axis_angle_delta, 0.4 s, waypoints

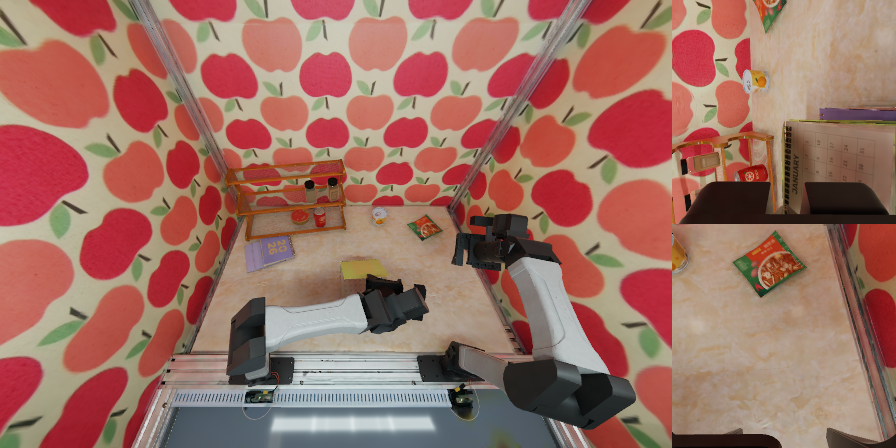R 267 -372 200, 55 -9 -83, -17 -98 0, 74. L 227 -42 201, 81 -19 -56, -57 1 -82, 0. Camera -58 62 799, 65 0 -76, -1 -100 -1

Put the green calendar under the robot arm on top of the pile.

right position: 0.0 0.0 0.0; rotation: -0.15 -0.39 0.91 0.4; gripper: 7.4
left position: -0.5 -1.2 -4.1; rotation: -0.81 0.28 -0.52 6.1; gripper: 0.0
